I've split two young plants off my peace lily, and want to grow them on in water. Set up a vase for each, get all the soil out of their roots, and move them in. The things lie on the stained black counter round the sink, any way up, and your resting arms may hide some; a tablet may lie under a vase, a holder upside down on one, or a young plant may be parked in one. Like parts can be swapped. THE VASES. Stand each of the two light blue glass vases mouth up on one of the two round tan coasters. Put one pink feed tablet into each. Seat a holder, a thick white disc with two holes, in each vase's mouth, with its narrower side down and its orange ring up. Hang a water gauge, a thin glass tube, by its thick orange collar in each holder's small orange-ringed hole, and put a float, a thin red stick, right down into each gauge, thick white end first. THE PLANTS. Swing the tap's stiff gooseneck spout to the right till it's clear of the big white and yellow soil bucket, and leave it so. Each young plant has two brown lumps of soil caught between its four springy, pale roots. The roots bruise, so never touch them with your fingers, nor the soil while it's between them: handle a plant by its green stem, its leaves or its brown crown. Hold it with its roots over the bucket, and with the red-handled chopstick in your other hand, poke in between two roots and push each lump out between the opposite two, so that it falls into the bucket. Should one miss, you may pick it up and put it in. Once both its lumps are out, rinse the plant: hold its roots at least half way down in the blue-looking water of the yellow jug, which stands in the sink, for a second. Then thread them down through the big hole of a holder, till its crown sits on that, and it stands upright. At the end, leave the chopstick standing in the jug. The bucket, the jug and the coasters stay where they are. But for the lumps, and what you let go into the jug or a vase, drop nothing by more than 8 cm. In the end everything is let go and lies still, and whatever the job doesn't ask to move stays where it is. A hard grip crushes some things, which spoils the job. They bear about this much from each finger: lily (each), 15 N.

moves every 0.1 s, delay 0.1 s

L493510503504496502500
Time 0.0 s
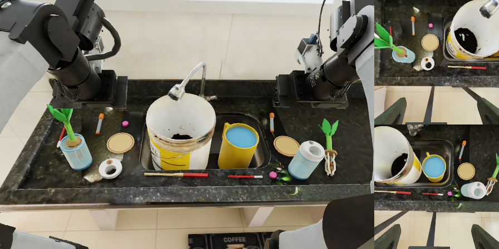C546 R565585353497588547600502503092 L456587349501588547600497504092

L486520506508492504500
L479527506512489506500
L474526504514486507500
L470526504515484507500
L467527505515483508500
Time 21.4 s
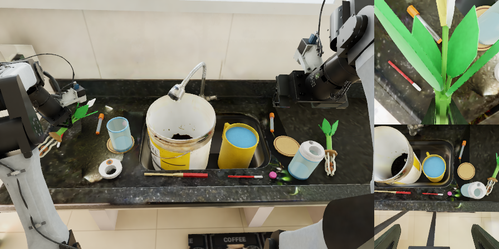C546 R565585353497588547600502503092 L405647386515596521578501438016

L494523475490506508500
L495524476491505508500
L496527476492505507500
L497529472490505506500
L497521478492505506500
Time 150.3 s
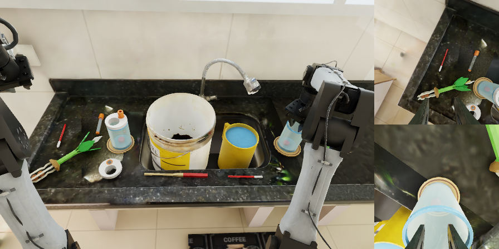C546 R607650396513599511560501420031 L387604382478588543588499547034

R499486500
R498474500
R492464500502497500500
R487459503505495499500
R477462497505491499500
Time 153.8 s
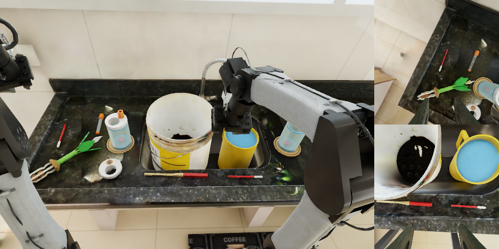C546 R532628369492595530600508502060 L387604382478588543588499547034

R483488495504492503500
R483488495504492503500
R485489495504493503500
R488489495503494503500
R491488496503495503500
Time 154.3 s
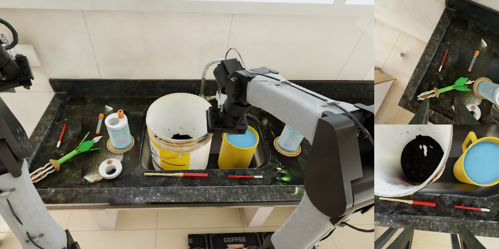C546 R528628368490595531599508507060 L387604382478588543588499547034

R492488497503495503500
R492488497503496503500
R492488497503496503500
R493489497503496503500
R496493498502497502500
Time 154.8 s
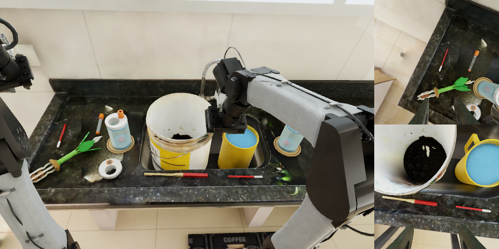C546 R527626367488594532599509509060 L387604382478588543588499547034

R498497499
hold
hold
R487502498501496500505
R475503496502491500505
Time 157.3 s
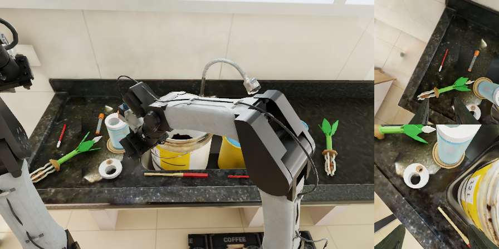C546 R467639359462588528566505575082 L387604382478588543588499547034

R461516504502489500505
R460516504502489500500
R461517504503489500500
R461518503503489500500
R474514504502492500500
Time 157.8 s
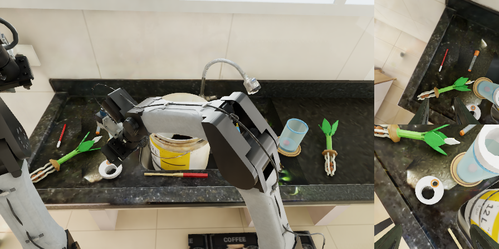C546 R452645359458587525554502584088 L387604382478588543588499547034

R480518504501494500500
R483519506501496500500
R483522506501497500500
R488519503
R491517503
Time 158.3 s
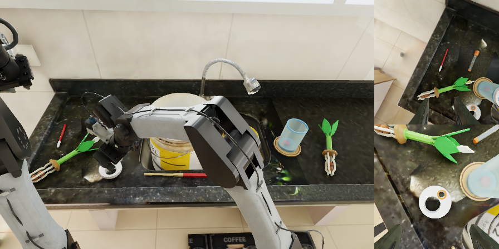C546 R445651359456587523547501588088 L387604382478588543588499547034

R492515505
R493517505
R495519504
R496519503
R497519502
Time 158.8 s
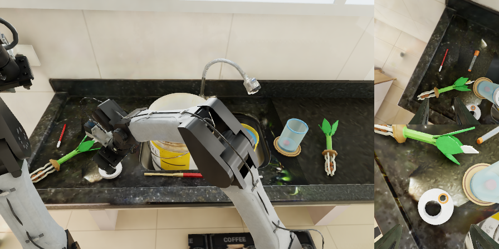C546 R444654360455586524546500589088 L387604382478588543588499547034

R497520502
R499521501
R500520500498500498500
R500517500498500498500
R501516499498500498500
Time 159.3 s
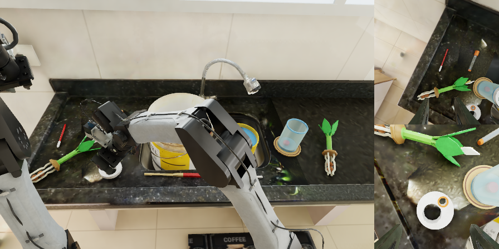C546 R443655361454585524546500589088 L387604382478588543588499547034

R501516499498500498500
R501517499498500497500
R502515499498500497500
R501508500
hold
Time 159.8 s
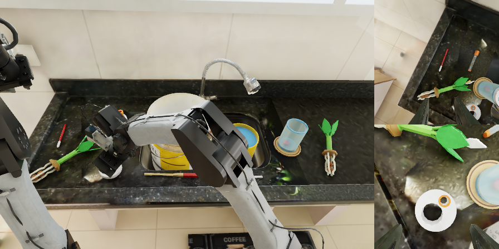C546 R443660360456587522546500589088 L387604382478588543588499547034

R499496501
R499496501
R498496502
R498496502
R498496502
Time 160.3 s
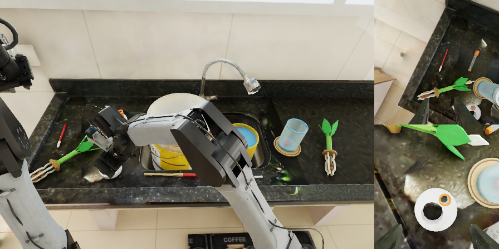C546 R443660360456587522546501589088 L387604382478588543588499547034

R499498501
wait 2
R496508502
R494516502
R495520502
R496522500
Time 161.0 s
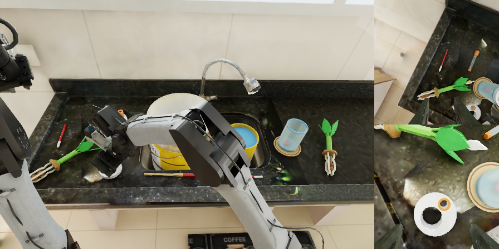C546 R442661361455587523546500589088 L387604382478588543588499547034

R496518500
R495514501
R496510501
R496510502
R496510502
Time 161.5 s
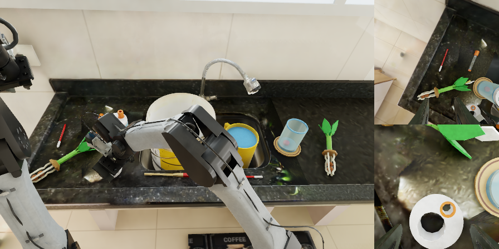C546 R441667361456587522546501589088 L387604382478588543588499547034

R496511502
R497512501
R497510501
R498506501
R498504501
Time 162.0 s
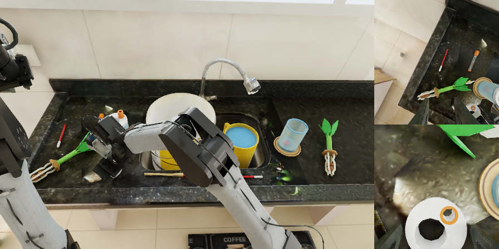C546 R440671361456587522546501589088 L387604382478588543588499547034

R498502501
R499502501
R499503500500500501494
R499503500500500500494
R501504499499500500488
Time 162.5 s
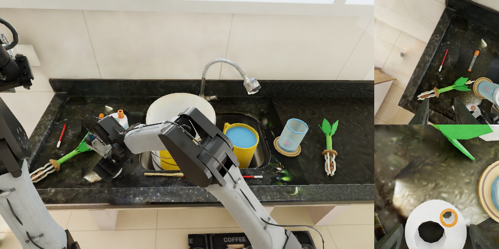C546 R439670362455587523546500589084 L387604382478588543588499547034

R501503499499500500488
R501501499499500500488
R501501499500500500489
R501501500500500500494
R501501499500500500494
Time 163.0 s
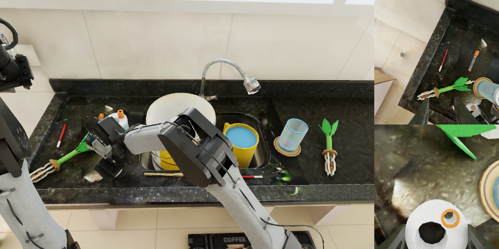C546 R439671362455587522545500589075 L387604382478588543588499547034

R501501499499500500494
R501501499499500500504
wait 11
R507484501500502499500
R513468502500503499500
R525462500500506500500
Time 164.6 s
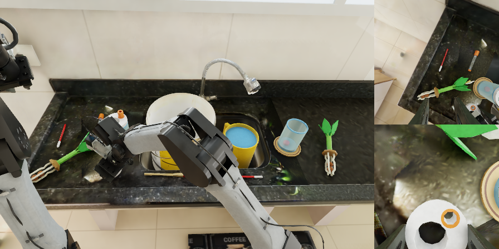C546 R440671361456587521545502589075 L387604382478588543588499547034

R532458500502507502500
R536454504504509504500
R523457510505508505500
R523459510505508505500
R528462506505509504500
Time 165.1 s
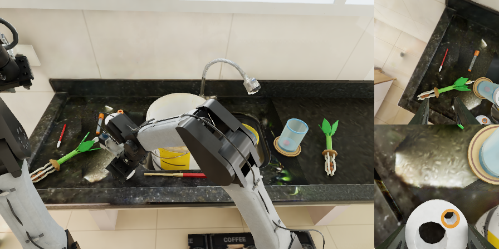C546 R453665357460590520551504586075 L387604382478588543588499547034

R537462504505510503500
R526463509506508504500
R525461510506508504500
R530463507505509504500
R538463504505510503500
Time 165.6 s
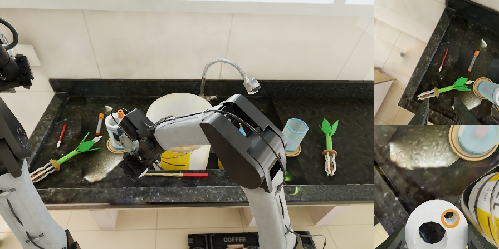C546 R465658355462590522559505581075 L387604382478588543588499547034

R528467507505508503500
R528468506505508502500
R533470504504509501500
R542469502504510501500
R530470506505509502500
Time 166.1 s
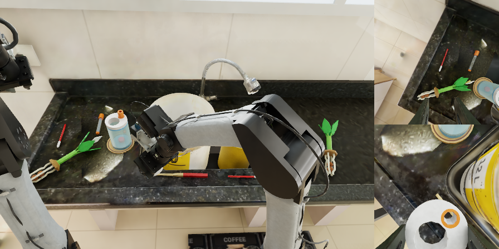C546 R478652353464590525566505575075 L387604382478588543588499547034

R530471506505509502500
R534473503504509501500
R544472501504511501500
R531473505505509502500
R531474505505509501500
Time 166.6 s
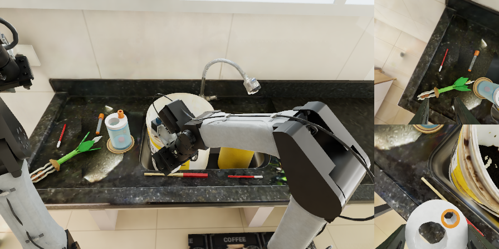C546 R492645352467590529574505567075 L387604382478588543588499547034

R535476503504510500500
R544475502503512500500
R532476505505509501500
R532477505505510501500
R536480502504511500500
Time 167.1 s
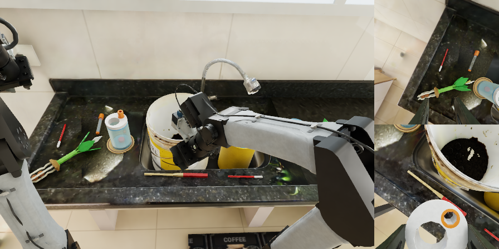C546 R505639352471590533581505558075 L387604382478588543588499547034

R544478502503513499500
R532479504504510500500
R533480506505510500500
R538482505503512499500
R545481505503514499500
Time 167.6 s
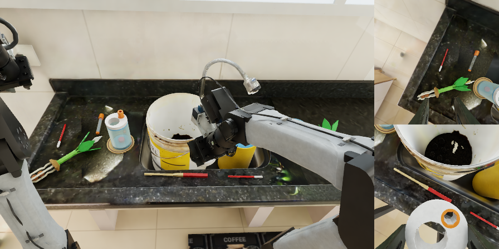C546 R518635352476590535589505546075 L387604382478588543588499547034

R532482505504510500500
R532482507505510500500
R536483507503511499500
R544481510503513498500
R531481510505508499500
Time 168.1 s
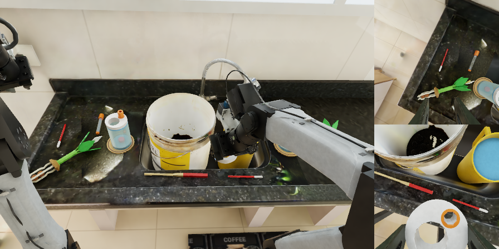C546 R534633354484592536596505529075 L387604382478588543588499547034

R530477515507508499500
R533475518507509499500
R540474521506512499500
R529477518506508499500
R528482519505507498500
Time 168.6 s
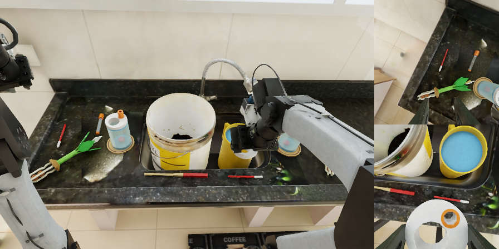C546 R548630357491592538599504512075 L387604382478588543588499547034

R532485521504508498500
R540485525503510498500
R529485520504507498500
R529486521504506498500
R532487523504507498500
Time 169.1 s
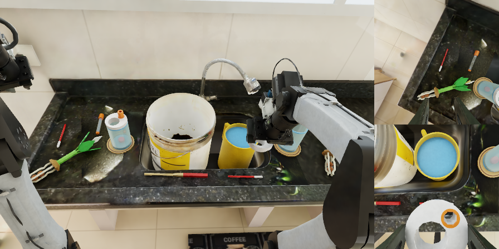C546 R560630363497592538600504498075 L387604382478588543588499547034

R540487528504509498500
R529487522504506498500
R529487524505505498500
R532487528505506497500
R540489532505508497500
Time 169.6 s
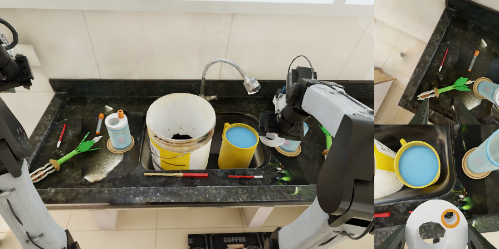C546 R572631370501593536599504487075 L387604382478588543588499547034

R530489524505506497500
R531488524505506497500
R534488527504507496500
R542490532504509496500
R532491523503507496500
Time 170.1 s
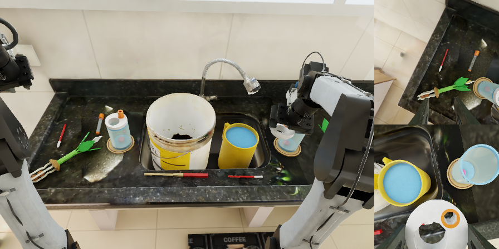C546 R584633380505593536597504477075 L387604382478588543588499547034

R533490522503507497500
R536489525504508496500
R542490528504510496500
R533492520503508496500
R529494517502507497500
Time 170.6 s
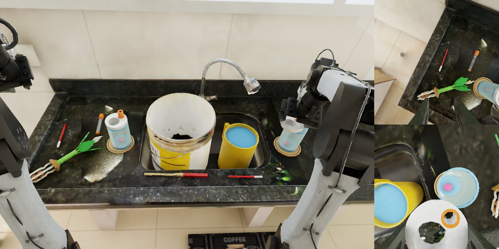C546 R595635388508593536595504468075 L387604382478588543588499547034

R525494515501506497500
R526494515502506497500
R523495512501505496500
R521493511502505496500
R517493509502504496500
